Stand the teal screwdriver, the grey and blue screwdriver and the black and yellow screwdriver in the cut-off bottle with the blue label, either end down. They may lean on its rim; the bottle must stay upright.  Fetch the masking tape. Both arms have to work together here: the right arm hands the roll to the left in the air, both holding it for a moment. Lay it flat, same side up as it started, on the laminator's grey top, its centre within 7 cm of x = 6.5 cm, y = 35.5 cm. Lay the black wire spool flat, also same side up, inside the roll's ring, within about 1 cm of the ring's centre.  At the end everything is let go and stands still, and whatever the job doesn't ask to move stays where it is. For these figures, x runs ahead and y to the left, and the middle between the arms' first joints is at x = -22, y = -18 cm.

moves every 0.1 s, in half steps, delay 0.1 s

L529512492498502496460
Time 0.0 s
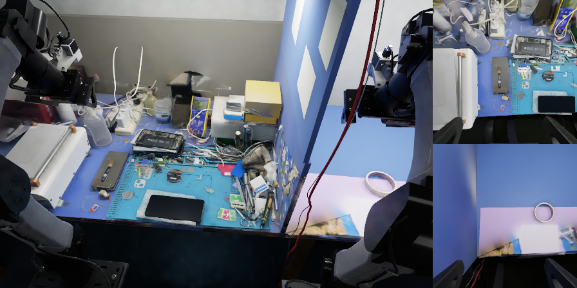C543 R579599374505587549599501488092 L415600394507588546599499487092

L557524483498504494460
L600542472495508488460
L621542462499506486474
L631538459503502484484
L629538463503498484500
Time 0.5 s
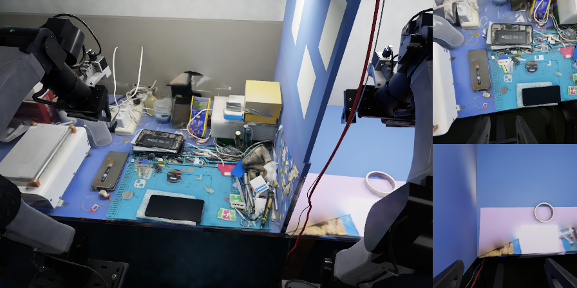C543 R579599374505587549599501488092 L433610389517591538597492477029

L628540471503494482500
L628544475503492482500
L631544477502490480500
L633540479504490478500
L637542483502492478500
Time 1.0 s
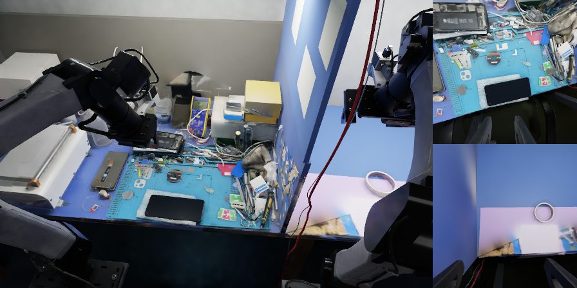C543 R579599374505587549599501488092 L462622378528591531593482469028

L639550486500492478500
L643554486500494480500
L645554486500494478500
L647554488502494478500
L648558490502494480500
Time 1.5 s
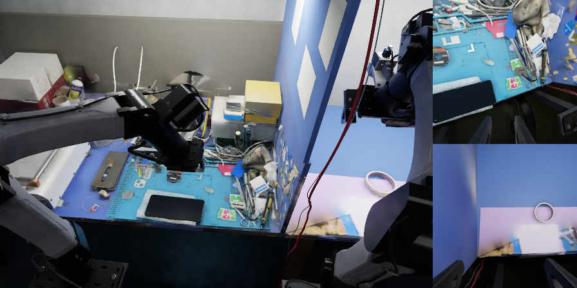C543 R579599374505587549599501488092 L490635370537589526590472467028

L646564492503494482500
L644568494505494484500
L633558501507492485500
L625542508509492483500
L606518515511492483500
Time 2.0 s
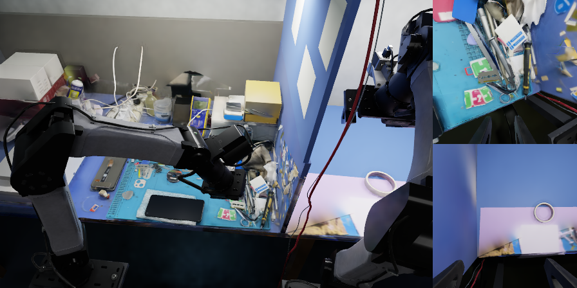C543 R579599374505587549599501488092 L514654364539589521589469467028

L588506517511492485500
L557494515511494487500
L537486513509494491500
L523484512507496493500
L517486513508496495500
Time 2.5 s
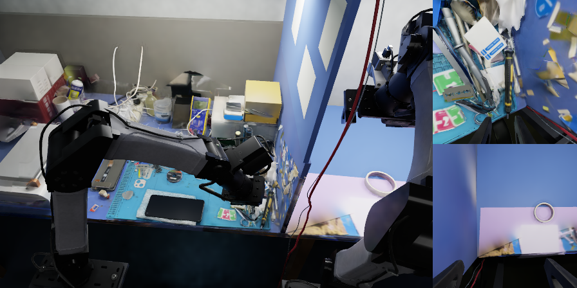C543 R579599374505587549599501488092 L525659364543587523588465468028

L517486511508496495500
L517486511508496495500
L515488509506498496500
L510494505
L504500504
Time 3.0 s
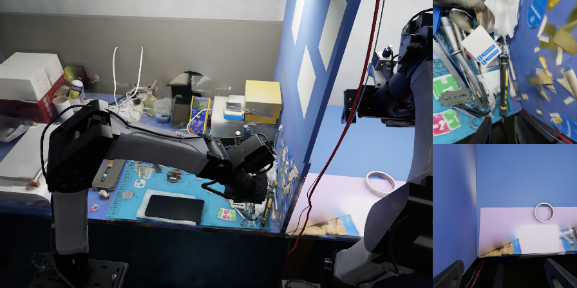C543 R579599374505587549599501488092 L527657366545585526587464468028

L500502500
hold
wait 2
L517530515
L537560533
L548580542
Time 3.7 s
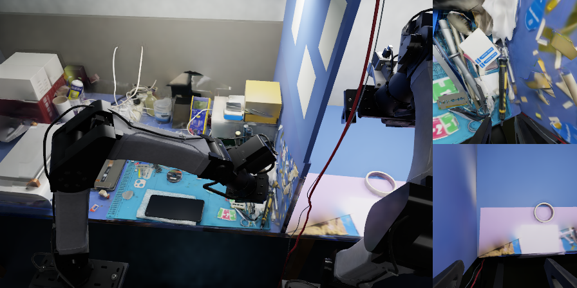C543 R579599374505587549599501488092 L528659366545585527587464468028

L548580544
L535552539
L531526532501502494500
L522510520501504494500
L515506515502504496500
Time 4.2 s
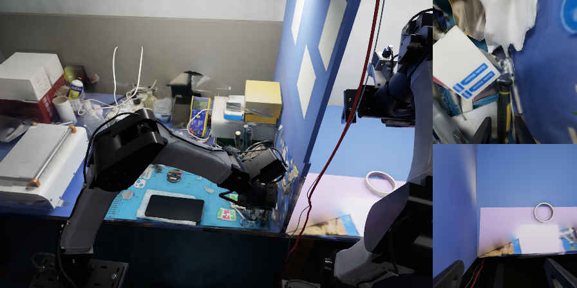C543 R579599374505587549599501488092 L536673372543586527589465470028

L505506512
L501506510
L499506510
L499506510
L497506510
L497504508
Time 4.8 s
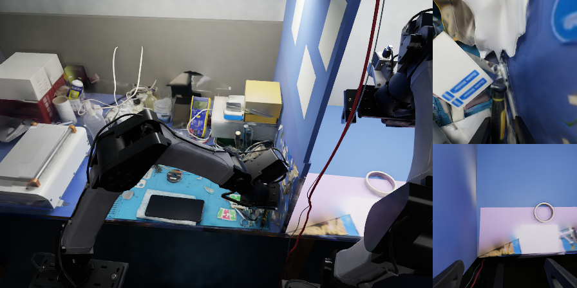C543 R579599374505587549599501488092 L537673372545585528588464469028

L497504508
L498504504
hold
L500502494
L500504494
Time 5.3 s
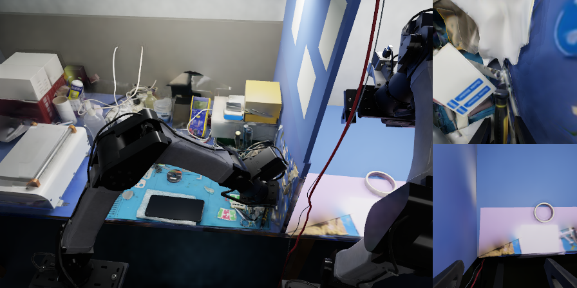C543 R579599374505587549599501488092 L537673374545585528588464468028

L500504494
L498502496
L498502496
L498502498
hold
L498502498
L498502498
hold
L498502498
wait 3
L498502498
hold
L498502498498500502493
L498502498498500502493
L498502500500500502486
L498500502500500500488
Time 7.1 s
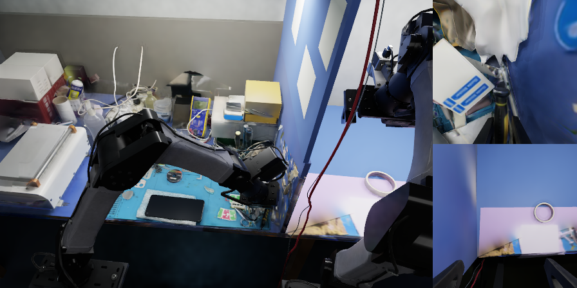C543 R579599374505587549599501488092 L537674373545585526587464468019

L500498502502500500490
L500498502502500500494
L500498502502500500494
L500498502502500500494
hold
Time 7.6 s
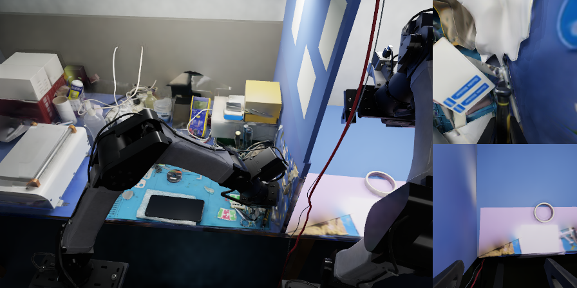C543 R579599374505587549599501488092 L537674373545585526587464468016

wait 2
L498480496
L495462490
L467424495
L438388501
L406360524508498497490
L377356546514496497490
L364382575528492498490
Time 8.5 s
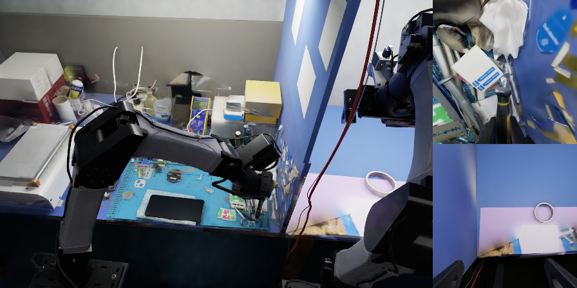C543 R579599374505587549599501488092 L527658376545584529588464468016

L361412588540490503490
L368434601557486505490
L377436619572484502490
L387422636584482497490
L394406645592480492490
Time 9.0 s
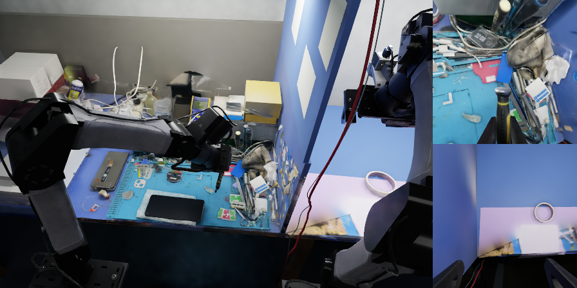C543 R579599374505587549599501488092 L501651392538578550592476469016

L398390651598480490490
L400382651599480490490
L398374649601480490490
L398366645605482489490
L410374630598484490490
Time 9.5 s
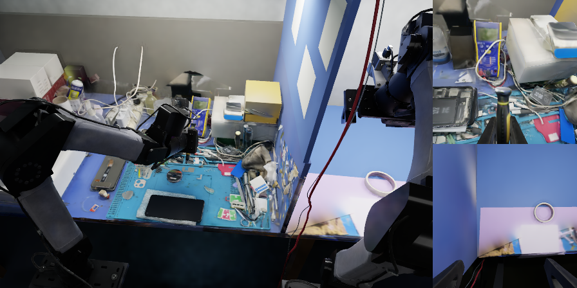C543 R579599374505587549599501488092 L476642422527542587596492474016

L421390609590486493490
L444396577576492492490
L460400553565496491490
L482410524550502492490
L499422506537506491490
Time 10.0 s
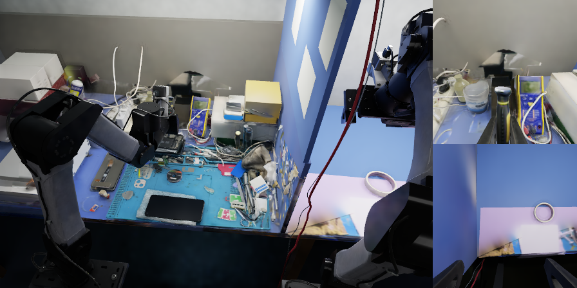C543 R579599374505587549599501488092 L461636440517511598598501483016

L506432498529506492490
L508446495521506492490
L506456496517504493490
L504462496516504495490
L504466496514504495490
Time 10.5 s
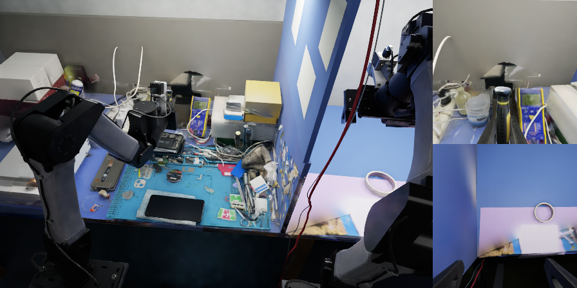C543 R579599374505587549599501488092 L462631440519504598598501481016

L502472496512502495490
L500482496508502497490
L498490496
L498498496
L496502498
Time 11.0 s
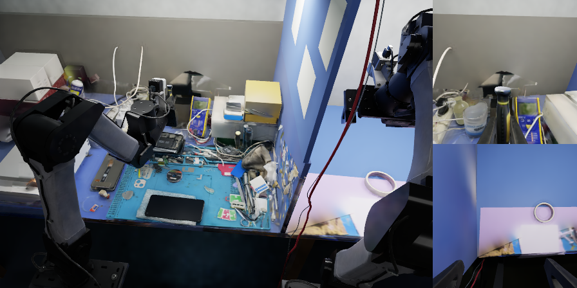C543 R579599374505587549599501488092 L463627440521498598598500479016

L496502498
hold
hold
hold
hold
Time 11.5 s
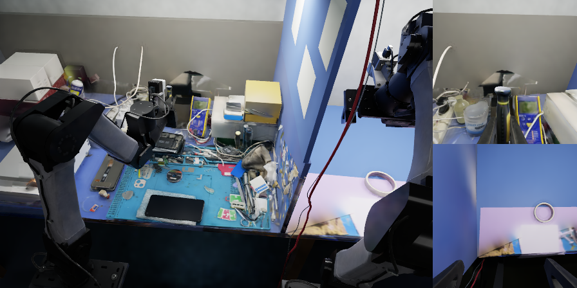C543 R579599374505587549599501488092 L462628440520498598598500480016

L492494525
L482492552
L473488591
L472492621
L475512633492504503490
L477524634486506503490
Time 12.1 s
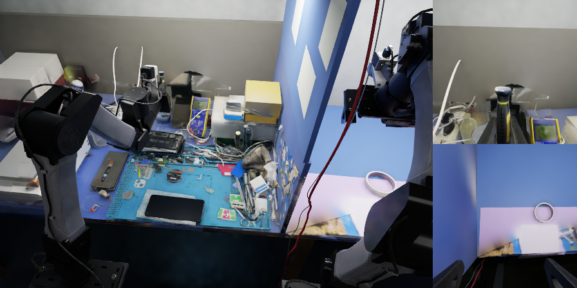C543 R579599374505587549599501488092 L455621453517492598598499482016

L481530632484506503490
L481534630484508503490
L490570593484506501490
L497608556484506501490
L508634521482506501490
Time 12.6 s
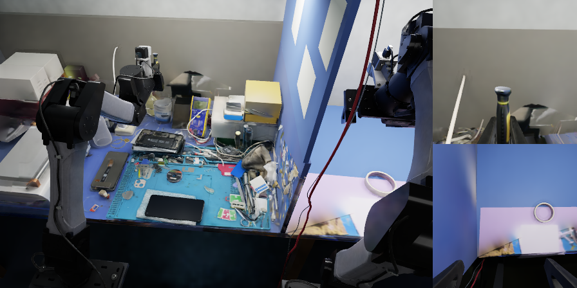C543 R579599374505587549599501488092 L448621477517493598598500483016

L511628507488506499490
L510602499
L508586495
L506570496
L506560496
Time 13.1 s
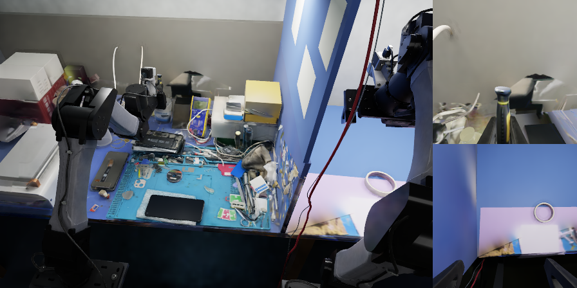C543 R579599374505587549599501488092 L448642477520500598598500480016

L506544498
L506532498
L506530500
L506532500
L506534500
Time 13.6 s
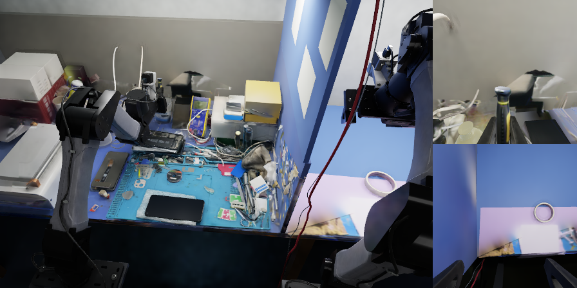C543 R579599374505587549599501488092 L448643477520497598598500480016

L506536500
L506534500
L504522500
L504506500
hold
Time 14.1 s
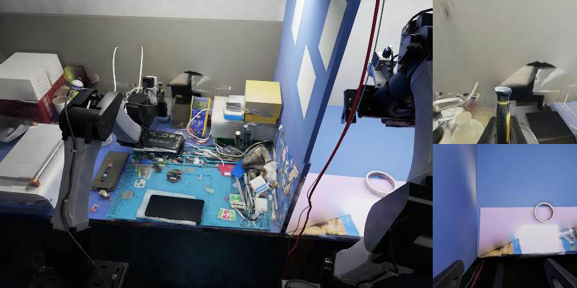C543 R579599374505587549599501488092 L448648477520500598598500480016

hold
hold
L500496500502500500514
L500498500502500500514
L500498500502500500511
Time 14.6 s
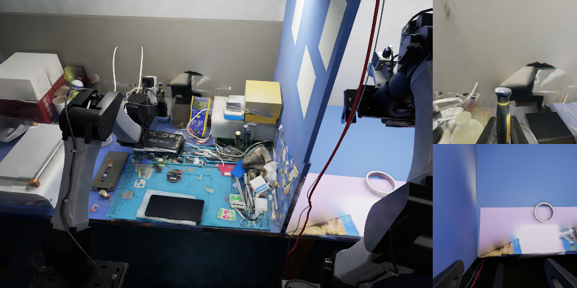C543 R579599374505587549599501488092 L448647477520499598598499480022

hold
L500506500
L500506500
L500506500
L500506500
L500506500
L500506500
L500506500
L500504500
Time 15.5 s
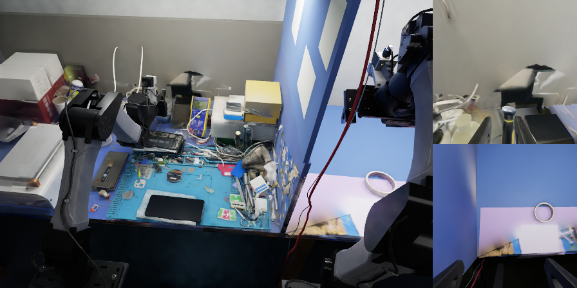C543 R579599374505587549599501488092 L448647477520498598598499480028

hold
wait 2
L496488478498500502506
L494476456498500502506
L501454412494500502500
L510420381494500502500
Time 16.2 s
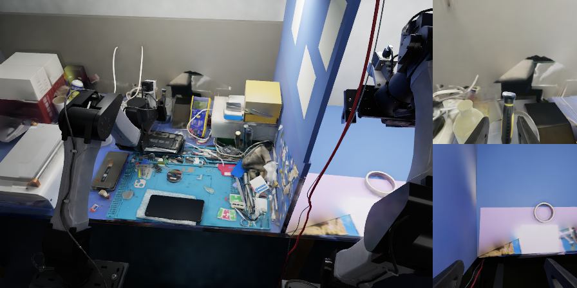C543 R579599374505587549599501488092 L447651472520503598598499480033

L530402357490500503500
L546396350486500503500
L554420347480496506500
L552452349474494506500
L563482358472490506500
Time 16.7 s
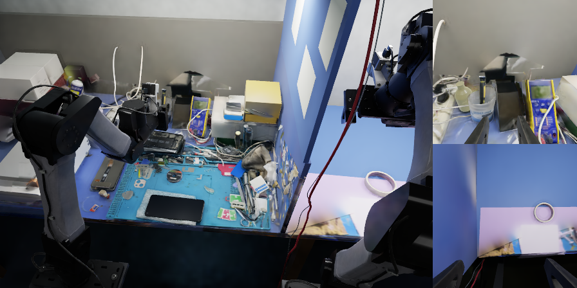C543 R579599374505587549599501488092 L458637442526512596596499473033

L571502368472488506500
L589512384478486506500
L594518398484482505500
L599516414492480503500
L605504429500478498500
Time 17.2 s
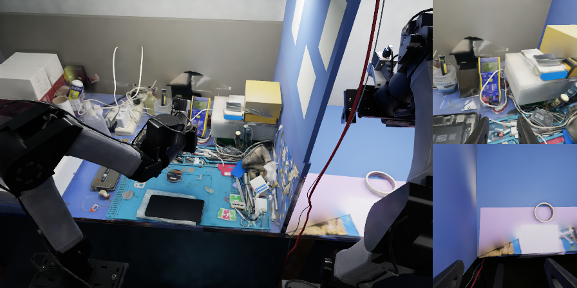C543 R579599374505587549599501488092 L483637415532525591595498467033

L612498443504478496500
L616496444506478496500
L611496461507478493500
L604498477508478495500
L562500519506478498500
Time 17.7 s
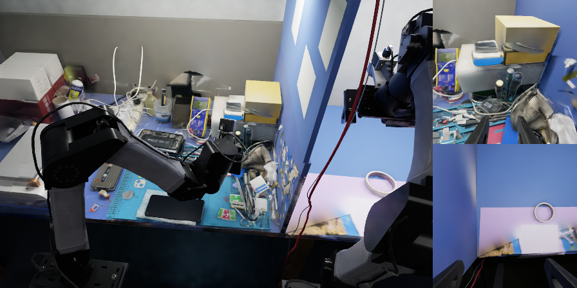C543 R579599374505587549599501488092 L513641401532524591594497467033

L524500550504480500500
L499496556502484502500
L491492557502486502500
L491490537502490502500
L497488518502494502500
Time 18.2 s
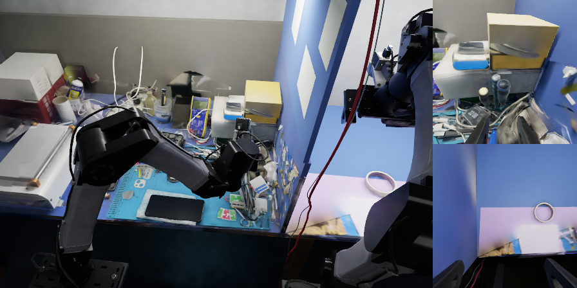C543 R579599374505587549599501488092 L520644407527523594596495473033

L499488508
L499486508
L501486508
L501486508
L499490506
L494496504
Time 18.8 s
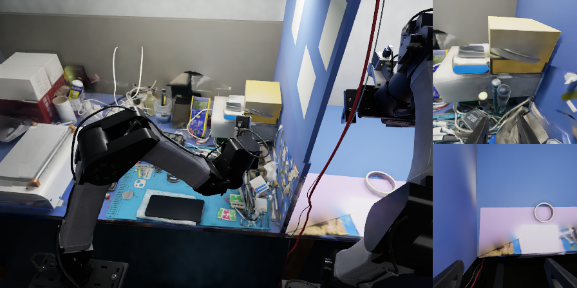C543 R579599374505587549599501488092 L521642408527521594596494474033

L492502503500496506500
L492500503
L494498504
L494498502
L496498502
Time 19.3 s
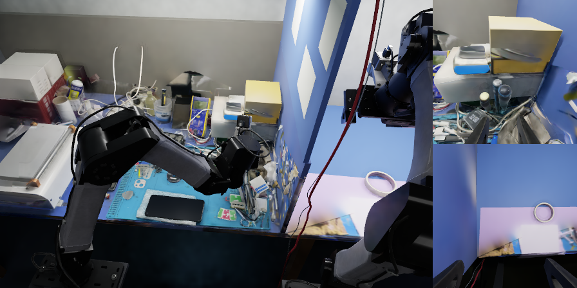C543 R579599374505587549599501488092 L520642408525522594597496475033

hold
hold
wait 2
L512504519
L521508540500502502500
L524512548
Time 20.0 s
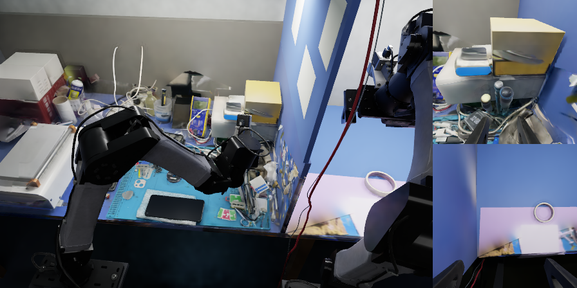C543 R579599374505587549599501488092 L521642410524522595597497476033

L522516544498504504500
L520516528498508504500
L522512522498510502500
L521512516498512502500
L521510516498510500500
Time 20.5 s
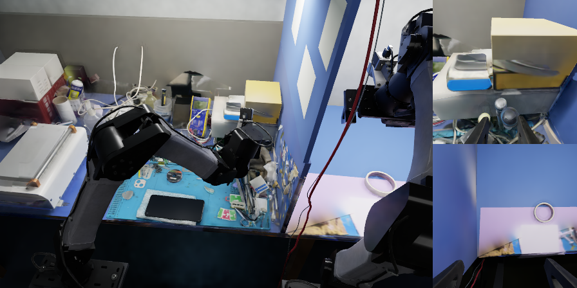C543 R579599374505587549599501488092 L522644419520521596598499479033

L519510512498510498500
L517508511498508498500
L514508505498508498500
L514506501498508498500
L514506499498508498500
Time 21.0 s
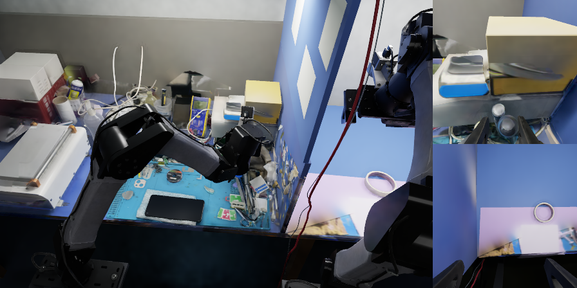C543 R579599374505587549599501488092 L523645422521521595598499479033

L514506499498508498500
L514506499498508498500
L512504497498508498500
L510500497498506498500
L506498498
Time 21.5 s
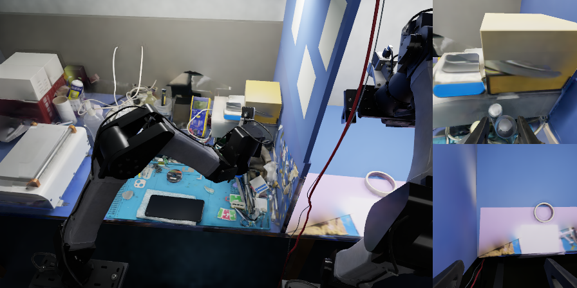C543 R579599374505587549599501488092 L524646422524522595597499476033

hold
hold
hold
L500498500500500500495
L498498500500498500495
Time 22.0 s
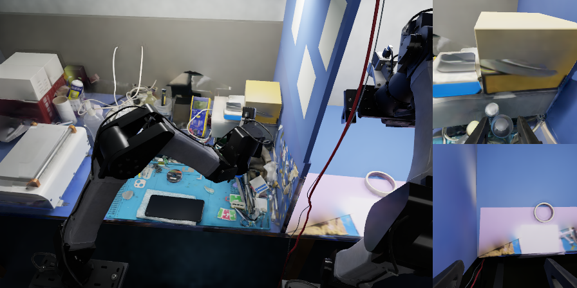C543 R579599374505587549599501488092 L524646421525523594597498475033

L498498500500498500494
L498498500500498500494
L498498500500498500494
L498498500500500500494
L498498500500500500494
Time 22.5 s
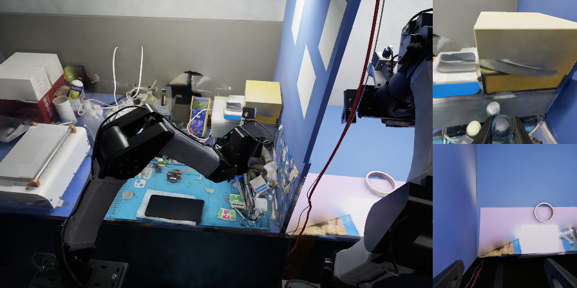C543 R579599374505587549599501488092 L525646421525523594597499475023

L498498500502498500494
L498498500500498500495
L498498500500500500507
L500490502
L500482504
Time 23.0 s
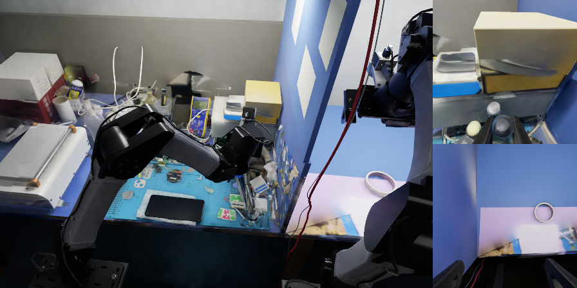C543 R579599374505587549599501488092 L525646421525523594597499475022

L500460504
L498440504
L498422502
L496402502504498496500
L494410502505498494500
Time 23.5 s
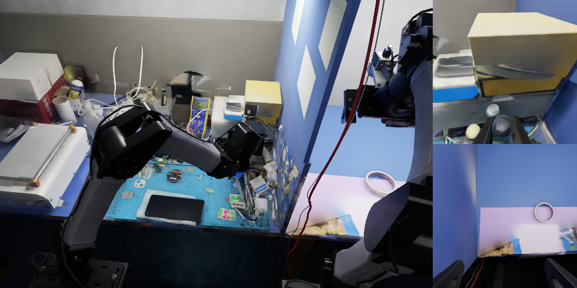C543 R579599374505587549599501488092 L525643422525525594597501474022

L492428503505498494500
L492450501505498494500
L492460501504498496500
L492460501504498496500
L494460500505498494500
